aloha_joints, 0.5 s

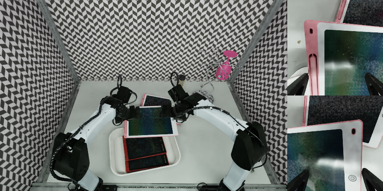R joints 33 103 87 -51 -4 36, 347 -60 135, 28 27 -92, 1 -96 -28, 88. L joints -22 91 74 -50 6 -31, 334 144 139, 29 -26 -92, 8 -95 29, 89. Camera -120 75 882, 63 0 -77, 1 -100 0
[-0.391, 1.595, 1.299, -0.878, 0.109, -0.542, 0.98, 0.585, 1.796, 1.510, -0.882, -0.066, 0.627, 0.96]

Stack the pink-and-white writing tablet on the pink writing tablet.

[-0.372, 1.833, 1.591, -0.858, 0.257, -0.427, 0.97, 0.517, 1.920, 1.706, -0.856, -0.163, 0.574, 0.96]
